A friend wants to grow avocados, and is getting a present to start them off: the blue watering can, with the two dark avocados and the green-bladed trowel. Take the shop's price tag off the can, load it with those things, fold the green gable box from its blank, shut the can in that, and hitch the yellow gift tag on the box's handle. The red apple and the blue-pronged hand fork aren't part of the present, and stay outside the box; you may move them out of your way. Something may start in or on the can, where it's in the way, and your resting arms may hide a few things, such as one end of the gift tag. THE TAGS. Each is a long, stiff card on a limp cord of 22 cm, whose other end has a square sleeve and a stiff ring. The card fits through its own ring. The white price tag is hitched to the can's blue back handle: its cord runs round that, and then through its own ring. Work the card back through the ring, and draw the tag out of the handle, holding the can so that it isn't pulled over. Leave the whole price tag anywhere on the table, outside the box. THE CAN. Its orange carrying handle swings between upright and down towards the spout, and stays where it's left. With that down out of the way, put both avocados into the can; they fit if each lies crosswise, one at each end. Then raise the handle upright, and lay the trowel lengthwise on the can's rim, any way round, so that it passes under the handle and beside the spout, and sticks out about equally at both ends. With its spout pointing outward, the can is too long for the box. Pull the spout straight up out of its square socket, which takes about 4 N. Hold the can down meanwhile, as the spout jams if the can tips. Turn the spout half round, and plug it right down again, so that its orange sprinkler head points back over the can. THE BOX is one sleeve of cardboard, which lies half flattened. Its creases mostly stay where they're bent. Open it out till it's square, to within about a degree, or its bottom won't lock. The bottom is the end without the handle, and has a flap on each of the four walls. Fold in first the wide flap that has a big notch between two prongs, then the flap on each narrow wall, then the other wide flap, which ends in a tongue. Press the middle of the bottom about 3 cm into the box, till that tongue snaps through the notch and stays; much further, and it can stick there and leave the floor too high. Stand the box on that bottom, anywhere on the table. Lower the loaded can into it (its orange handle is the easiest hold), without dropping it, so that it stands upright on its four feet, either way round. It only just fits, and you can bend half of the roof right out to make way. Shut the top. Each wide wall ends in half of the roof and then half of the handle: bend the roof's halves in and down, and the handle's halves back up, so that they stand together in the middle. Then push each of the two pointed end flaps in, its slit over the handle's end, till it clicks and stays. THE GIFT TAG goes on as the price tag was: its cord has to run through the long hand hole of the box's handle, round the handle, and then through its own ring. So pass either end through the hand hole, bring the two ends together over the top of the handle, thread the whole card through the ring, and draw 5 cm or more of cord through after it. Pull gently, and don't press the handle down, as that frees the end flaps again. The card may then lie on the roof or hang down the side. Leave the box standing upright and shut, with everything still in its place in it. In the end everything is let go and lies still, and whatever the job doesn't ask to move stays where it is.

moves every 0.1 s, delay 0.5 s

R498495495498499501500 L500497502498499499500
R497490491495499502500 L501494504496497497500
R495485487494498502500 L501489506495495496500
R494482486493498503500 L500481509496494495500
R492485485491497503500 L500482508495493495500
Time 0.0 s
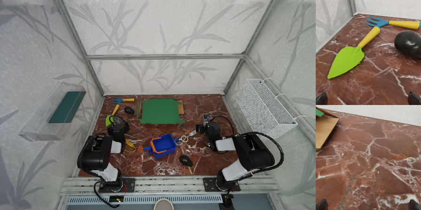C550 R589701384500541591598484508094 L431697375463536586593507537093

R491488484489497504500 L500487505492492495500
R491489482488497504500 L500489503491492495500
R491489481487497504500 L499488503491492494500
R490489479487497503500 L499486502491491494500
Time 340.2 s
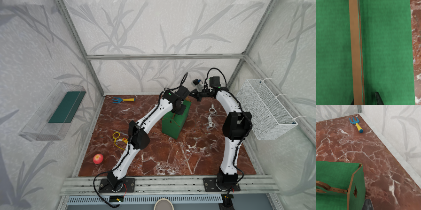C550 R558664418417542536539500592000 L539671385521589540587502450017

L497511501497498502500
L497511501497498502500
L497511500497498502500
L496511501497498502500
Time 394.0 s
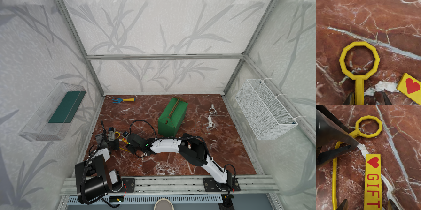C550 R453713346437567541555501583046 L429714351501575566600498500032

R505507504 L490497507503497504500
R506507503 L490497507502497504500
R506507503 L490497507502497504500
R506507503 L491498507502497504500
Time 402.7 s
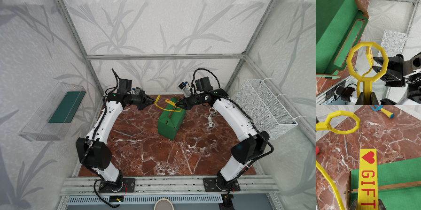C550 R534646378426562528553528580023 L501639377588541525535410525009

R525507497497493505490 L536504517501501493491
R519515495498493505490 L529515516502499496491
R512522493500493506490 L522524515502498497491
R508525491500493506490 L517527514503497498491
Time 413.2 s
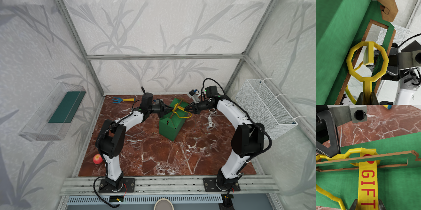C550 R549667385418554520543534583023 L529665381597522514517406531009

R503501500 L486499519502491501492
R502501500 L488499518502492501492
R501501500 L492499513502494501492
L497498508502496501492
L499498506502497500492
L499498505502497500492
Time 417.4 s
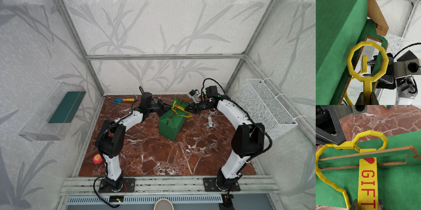C550 R549667385419555521544533583023 L528665385595523523516406530009

R489506512 L500501497
R488506512 L500501497
R490507511 L500501497
R492507509 L500501497
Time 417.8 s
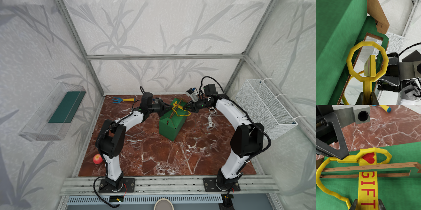C550 R546664386419555521544532584023 L529664385595523522516406530009

R495507508 L500501497
R495507508 L500501497
R495507508 L499500498
R495507508 L499499498
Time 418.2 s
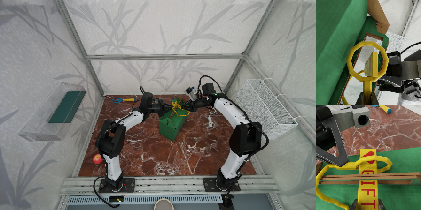C550 R543664388419555521544532584023 L529664385595523522516406530009

R495506507 L499498499
R495506507 L499498499
R496506506 L499498499
R496505505 L499498499
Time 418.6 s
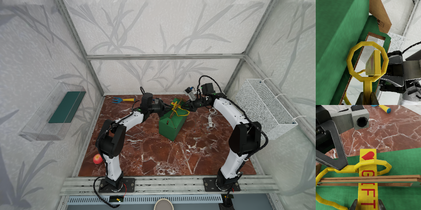C550 R543664388420555521545532583023 L529665384595523522516406530009

R496505504 L499498499
R497505504 L499498499
R497505504 L499498499
R497505504 L499498499
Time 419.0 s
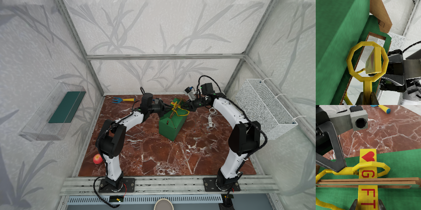C550 R543665389419555522545532583023 L529665384595523522516406530009

R497505504 L499498499
R497505504
R497505504
R497505503
R498503502
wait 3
L500500500500500500526
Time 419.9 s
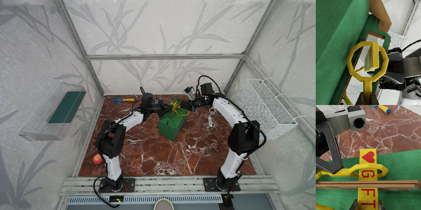C550 R542666390419555521545533583023 L529665384595523521516406530009

L500500500500500500526
L500500500500500500521
hold
hold
hold
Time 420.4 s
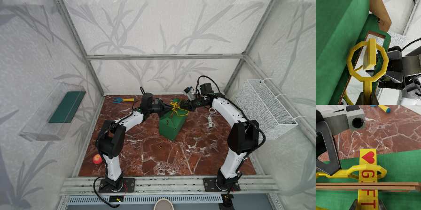C550 R542666390419555521545533583023 L529665384595523521516406530013

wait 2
L494500503
L487500506
L482499508
L478499510
L480499512
L485498513
L492497510
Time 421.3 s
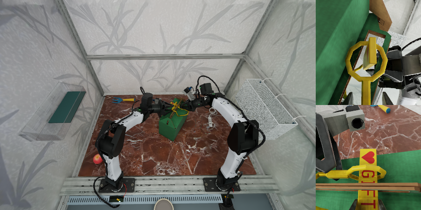C550 R542666390419555521545533583023 L529665384595523521516406531034

L498498513503501500500
L502504514
L504508516
L503512515
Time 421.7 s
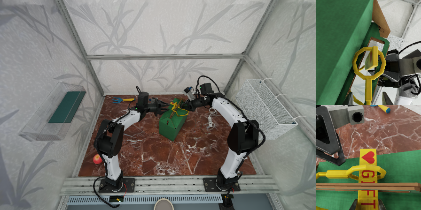C550 R542666390419555521545533583023 L522666386595523522516407533034

L503515515
L503514515
L503512517
L503512517
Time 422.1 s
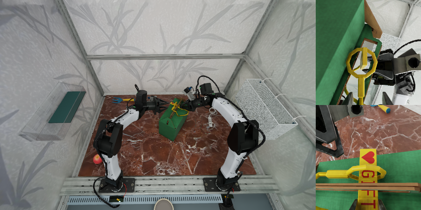C550 R542666390419555521545533583023 L521662389595522522515406530034

L503513515
L502513512
L501512510
L500511509
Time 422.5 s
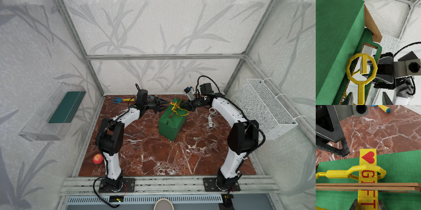C550 R542666390419555521545533583023 L522664391595522521515406530034

L500511509
L500511509
L500511509
L500511509
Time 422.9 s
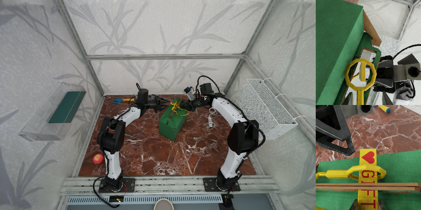C550 R542666390419555521545533583023 L522664392595522521515406530034

L500511509
L500510507
L500507504
L500502502
L500499501
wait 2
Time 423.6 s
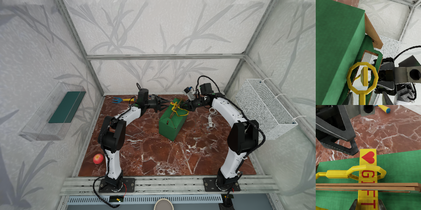C550 R542666390419555521545533583023 L522666394595522521515406530034

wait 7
L504500502
L508500504
L511501504
L513502503
L510502501
L512502500
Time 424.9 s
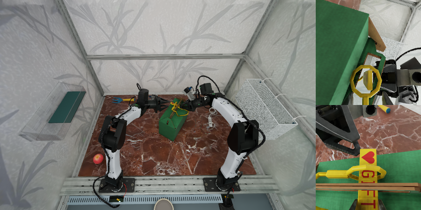C550 R542666390419555521545533583023 L522667395595523521516406530034

L512501500
L512501501
L512501502
L513501502
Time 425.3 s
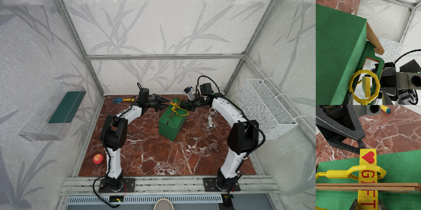C550 R542666390419555521545533583023 L524667397595523521516406530034

L512501502
L510500501
L507500500
L506498501
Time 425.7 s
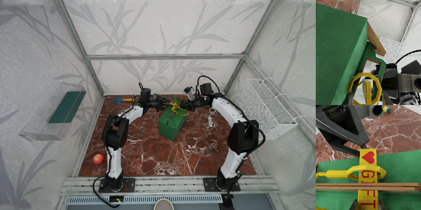C550 R542666390419555521545533583023 L526668397595523521516406529034

L505498501
L505498500
L505499500
L505499500
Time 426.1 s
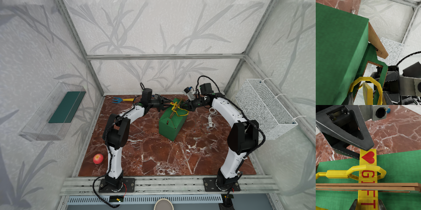C550 R542666390419555521545533583023 L528668397595523520517406530034

L505499500
L505499500
L505499500
L505499500
L503499500
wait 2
L500500500500500500495
L500500500500500500495
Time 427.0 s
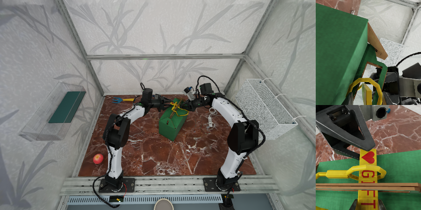C550 R542666390419555521545533583023 L528668397595523521516406530034

L500500500500500500492
L500500500500500500492
L500500500500500500492
L500500500500500500492
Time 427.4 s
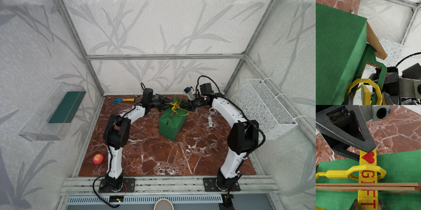C550 R542666390419555521545533583023 L529668397595523522516406531033

L500500500500500500492
L500500500500500500492
L500500500500500500493
L500500500500500500494
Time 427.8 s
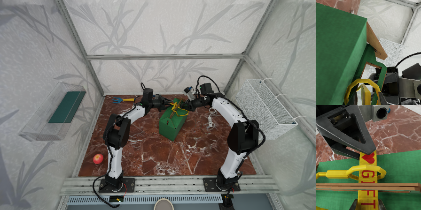C550 R542666390419555521545533583023 L529668397595523522516406531023

L500500500500500500495
L500500500500500500495
L500500500500500500495
L500500500500500500495
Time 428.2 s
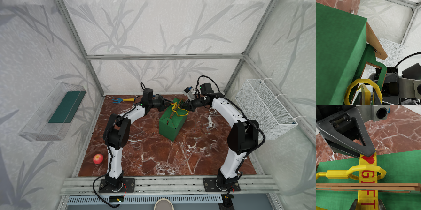C550 R542666390419555521545533583023 L529668397595523522516406531012

L500500500500500500506
hold
hold
hold
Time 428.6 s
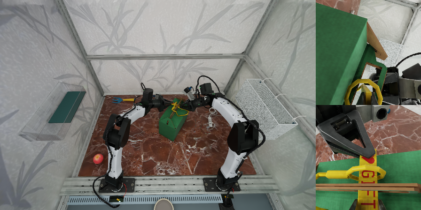C550 R542666390419555521545533583023 L529668397595523522516406530007

R500500499499500500517 L500501500
R500500499499500500517 L500503501
R500500499499500500512 L500502501
hold
R505492496 L494501503
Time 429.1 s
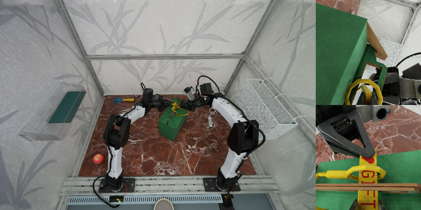C550 R542666390419555521545533583023 L529668397595523522516406530007

R511484493 L488500506
R516477490 L483501509
R519472487 L480501510
R529472480 L477501511
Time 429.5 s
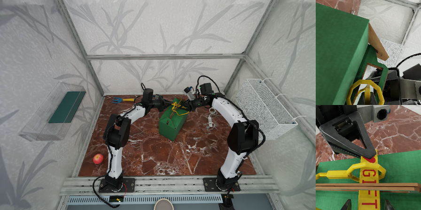C550 R542666390419555521545533583038 L529669397595523522516406531006

R535471473 L478501509
R529474474503499501500 L484501504
R530477472503498501500 L486502503
R531482470503497501500 L486502503
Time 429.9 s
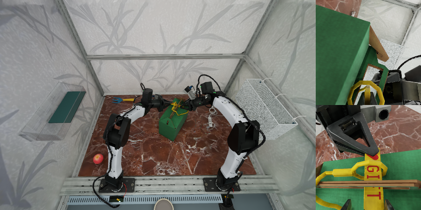C550 R543663389420556520545534582038 L527669399595523522516406531006

R530486470502497502500 L486502503
R534486468502498502500 L483503504
R534487465501497502500 L481503504500501501500
R525490469500496502500 L484503503
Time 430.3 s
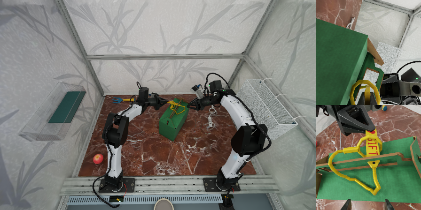C550 R554658385421557522547534581038 L522669402595523523515406531006

R513493475500496502500 L479503501500498501500
R502493483501496502500 L475502500500495501500
R497491487502497503500 L468503496500490501500
R497491490501498503500 L463501493501486501500
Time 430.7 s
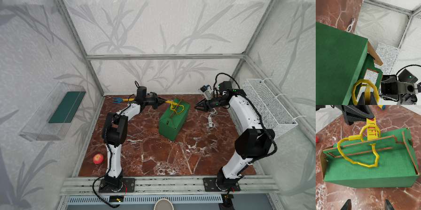C550 R566654379421557524548532582038 L518669404595523523515406530006

R498491490501499503500 L461490493503483500500
R498491491501499503500 L460484496505480501500
R498491491501499503500 L459485498505479501500
R498491491501499503500 L459487499505479501500
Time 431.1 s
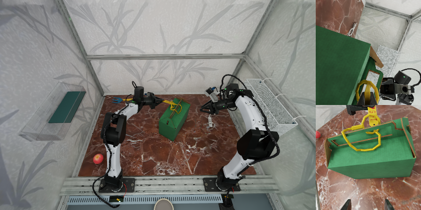C550 R570655376421558522547533582038 L513672405594524526515407533006

R498491491501499503500 L460489501505481500500
R498491491501499503500 L461491502505482500500
R498492491501499502500 L462494503504485500500
R499493492 L462496504504486501500
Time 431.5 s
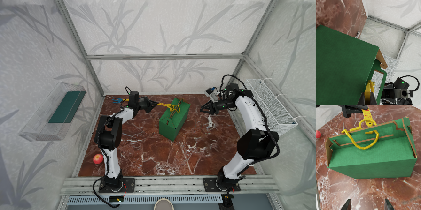C550 R570654375421558522546533582038 L503674402589526538511408537006

R499496494 L463496505504488501500
R500499496 L464497505505490501500
R500500497 L466500503505491500500
R500500498 L469503502505492500500
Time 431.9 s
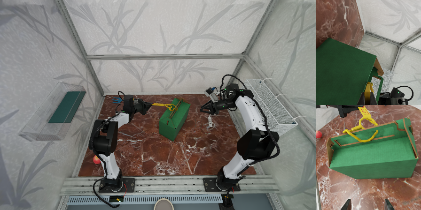C550 R570654375421557521546533583038 L493675401581526553506408538006

R500500498 L483509496506494500500
R499500498 L496514493508495501500
R500500498 L506520490508496501500
R500500498 L511522491509497501500
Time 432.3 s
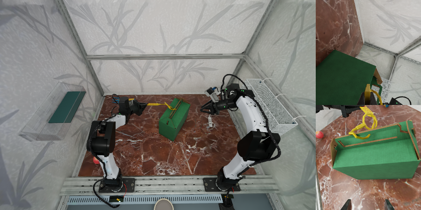C550 R569652374420556522545532583038 L483677403574527561502407538006

R500500498 L514522491509498501500
R500500498 L515520490510498500500
R500500498 L513516491510498500500
R500500498 L511513492510497500500
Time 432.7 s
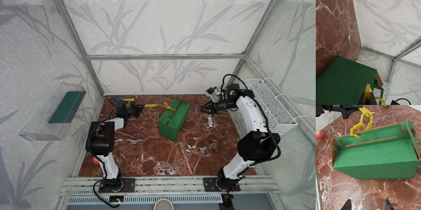C550 R569652374420556521545532583038 L479681401571524566500406534006

R500500498 L507510494509497501500
R500500498 L501506496506496501500
R500500498 L500506497505497501500
R500500498 L500508496504497501500
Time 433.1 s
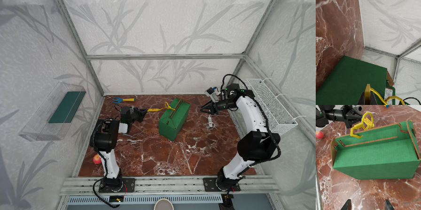C550 R569652374420556521545532583038 L484690398571521567501404529006

R500500498 L502511495503498501500
L502512493
L501513494
L500513494501497501500
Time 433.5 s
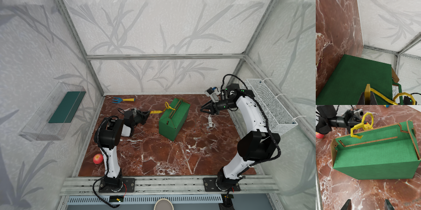C550 R569652373420556521545532583038 L488693396571516568500402522006

L500513494
L499512495
L497510496499498502500
L496509497499498502500
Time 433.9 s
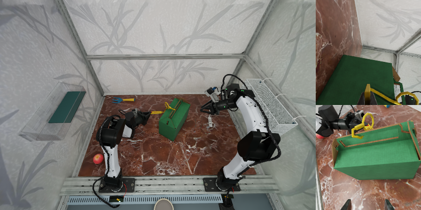C550 R569652373420556521545533583038 L490694396571513569500402518006

L496508496
L496508496
L496508496
L496508496
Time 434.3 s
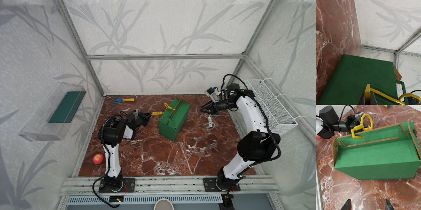C550 R569652373420556521545533583038 L491695395571511570499401517006

L496508496
L497507497
L497506498
L497506498
L498506498
L498506498
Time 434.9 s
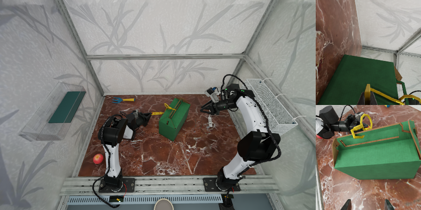C550 R569652373420556521545533583038 L491696395571512570499401517006

L497505498
L497505498
L498505498
L498505498
L498505498
L498506498
L497505498500499502527
L498505498500499502527
L498504498500499501516
L499503499
L499503498
L499502498
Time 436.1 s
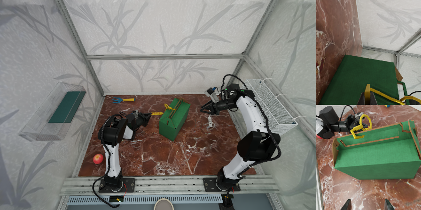C550 R569652373420556521545533583038 L491696395570512570500402517010

L500500498
hold
L493501491
L486501484
